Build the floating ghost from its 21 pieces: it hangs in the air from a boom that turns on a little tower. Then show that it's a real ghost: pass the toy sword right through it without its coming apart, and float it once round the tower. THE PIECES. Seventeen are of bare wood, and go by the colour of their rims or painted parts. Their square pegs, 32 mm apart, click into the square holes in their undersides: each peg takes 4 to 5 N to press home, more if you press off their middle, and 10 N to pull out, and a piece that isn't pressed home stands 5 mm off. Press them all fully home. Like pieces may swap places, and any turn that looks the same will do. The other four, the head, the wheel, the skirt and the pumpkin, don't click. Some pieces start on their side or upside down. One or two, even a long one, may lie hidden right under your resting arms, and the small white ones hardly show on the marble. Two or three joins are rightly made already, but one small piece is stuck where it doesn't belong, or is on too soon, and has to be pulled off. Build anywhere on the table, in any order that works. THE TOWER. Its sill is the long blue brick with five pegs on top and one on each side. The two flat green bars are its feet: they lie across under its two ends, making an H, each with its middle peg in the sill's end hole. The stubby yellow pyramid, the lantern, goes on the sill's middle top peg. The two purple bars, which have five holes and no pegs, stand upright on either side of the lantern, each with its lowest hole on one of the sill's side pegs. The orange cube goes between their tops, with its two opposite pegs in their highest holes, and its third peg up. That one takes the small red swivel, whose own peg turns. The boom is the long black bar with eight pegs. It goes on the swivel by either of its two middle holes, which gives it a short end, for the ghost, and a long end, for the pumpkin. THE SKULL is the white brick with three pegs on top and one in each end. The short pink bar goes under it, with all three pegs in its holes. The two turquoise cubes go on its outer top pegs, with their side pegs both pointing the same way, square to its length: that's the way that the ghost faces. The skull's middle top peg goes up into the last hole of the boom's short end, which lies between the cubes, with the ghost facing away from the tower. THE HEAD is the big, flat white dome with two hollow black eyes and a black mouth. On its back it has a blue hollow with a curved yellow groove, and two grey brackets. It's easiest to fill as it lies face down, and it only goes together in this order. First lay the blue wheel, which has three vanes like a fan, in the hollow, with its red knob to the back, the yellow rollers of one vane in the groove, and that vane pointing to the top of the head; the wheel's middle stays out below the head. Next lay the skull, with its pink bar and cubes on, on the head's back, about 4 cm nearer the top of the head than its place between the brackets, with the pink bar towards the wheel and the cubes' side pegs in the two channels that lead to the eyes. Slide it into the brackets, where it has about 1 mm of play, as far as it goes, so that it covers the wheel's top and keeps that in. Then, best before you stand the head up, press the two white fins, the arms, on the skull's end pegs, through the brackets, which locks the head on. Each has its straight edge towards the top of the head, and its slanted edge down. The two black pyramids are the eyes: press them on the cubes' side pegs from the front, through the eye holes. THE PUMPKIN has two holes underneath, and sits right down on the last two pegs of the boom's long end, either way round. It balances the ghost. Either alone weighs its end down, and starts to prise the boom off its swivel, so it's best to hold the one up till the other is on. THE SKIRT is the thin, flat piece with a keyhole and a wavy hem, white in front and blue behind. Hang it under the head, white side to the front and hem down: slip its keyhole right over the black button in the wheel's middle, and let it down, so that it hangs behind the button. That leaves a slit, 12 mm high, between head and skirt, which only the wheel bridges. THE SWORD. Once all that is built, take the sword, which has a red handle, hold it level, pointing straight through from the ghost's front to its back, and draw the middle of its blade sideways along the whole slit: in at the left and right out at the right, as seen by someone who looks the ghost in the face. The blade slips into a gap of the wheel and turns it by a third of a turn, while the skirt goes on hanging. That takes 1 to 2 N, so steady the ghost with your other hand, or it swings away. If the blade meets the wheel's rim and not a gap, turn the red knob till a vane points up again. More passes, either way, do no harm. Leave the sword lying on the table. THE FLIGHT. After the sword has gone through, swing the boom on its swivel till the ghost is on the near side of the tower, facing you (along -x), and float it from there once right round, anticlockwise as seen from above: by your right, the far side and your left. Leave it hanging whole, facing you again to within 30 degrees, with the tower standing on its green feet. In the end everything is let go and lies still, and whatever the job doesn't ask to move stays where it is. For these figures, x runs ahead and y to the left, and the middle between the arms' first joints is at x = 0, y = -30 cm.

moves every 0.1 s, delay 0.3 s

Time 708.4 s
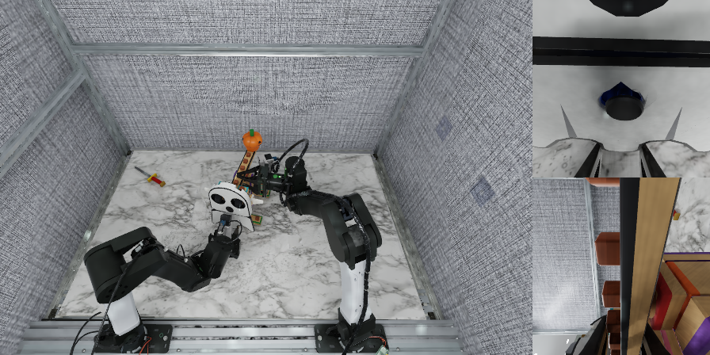C550 R478667386401501515501600500026 L472706364520536591598499479033

hold
hold
hold
hold
